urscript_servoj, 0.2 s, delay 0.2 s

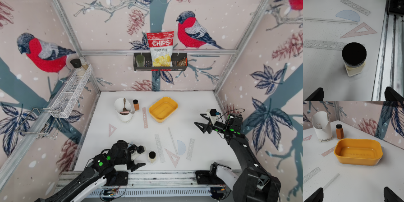R joints -18 59 34 -12 -62 -34, 287 -243 215, 63 73 -28, 75 -66 -2, 80. L joints -45 21 17 -37 22 18, 93 120 120, 21 -76 -62, -96 -28 1, 77. Camera -123 63 880, 65 -1 -76, -1 -100 0
servoj([-0.3178, 1.0213, 0.5850, -0.2089, -1.0855, -0.5855]) # right
rq_move(26) # right
servoj([-0.7929, 0.3682, 0.2960, -0.6450, 0.3840, 0.3106]) # left
rq_move(35) # left

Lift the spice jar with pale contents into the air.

servoj([-0.3132, 1.0194, 0.5936, -0.2159, -1.1010, -0.5872]) # right
rq_move(27) # right
servoj([-0.7946, 0.3687, 0.2929, -0.6341, 0.3877, 0.3102]) # left
rq_move(36) # left
